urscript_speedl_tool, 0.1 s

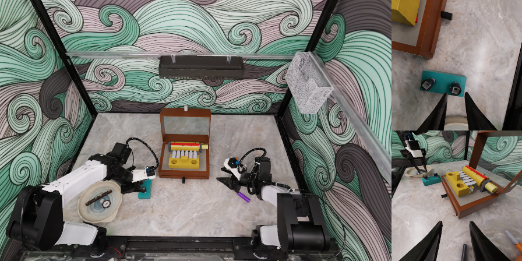R 119 789 437, -85 35 40, 42 0 91, 47. L -227 819 393, 41 91 8, 21 -1 -98, 33. Camera 900, 1 75 66, 100 -1 0

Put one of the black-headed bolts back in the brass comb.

speedl(in_tool([0.000, 0.000, 0.000, 0.00, 0.00, 0.00]), a=5) # right
rq_move(132) # right
speedl(in_tool([-0.007, -0.004, 0.019, 0.00, 0.00, 0.00]), a=5) # left
rq_move(166) # left
